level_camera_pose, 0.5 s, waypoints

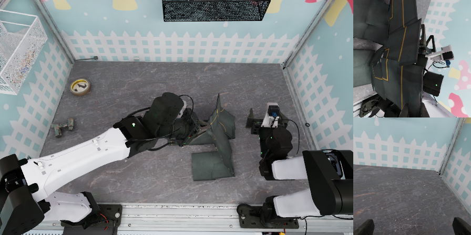R 351 654 402, 15 12 98, 98 -16 -13, 94. L 98 548 278, 83 49 26, 42 -86 28, 11. Camera 781, 1 87 50, 100 -1 0
R588664350515512598598484487094 L524637319583549526542414528011

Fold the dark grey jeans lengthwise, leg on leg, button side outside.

L510651316582553520551415514000
